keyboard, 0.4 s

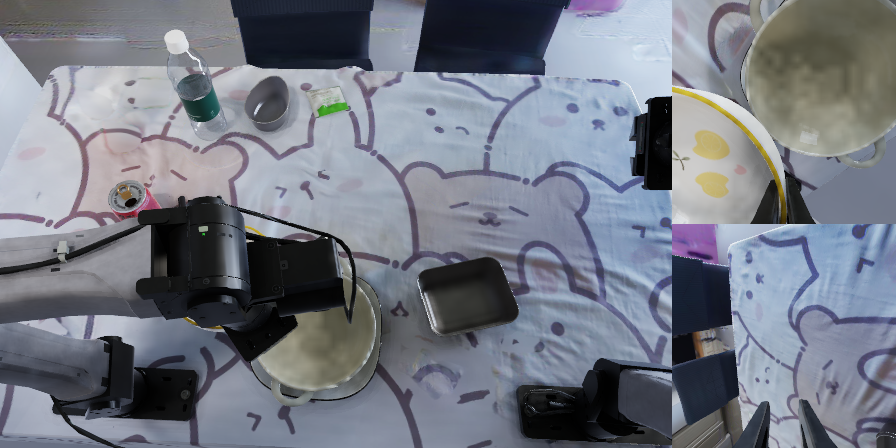R 378 500 365, 12 83 54, 0 55 -84, 23. L -109 563 170, -4 98 17, 60 16 -78, 7. Camera 720, -2 89 46, 100 2 0

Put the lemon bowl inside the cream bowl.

R> d5 r1 w3 L> d67 f28 s39 e8 x7
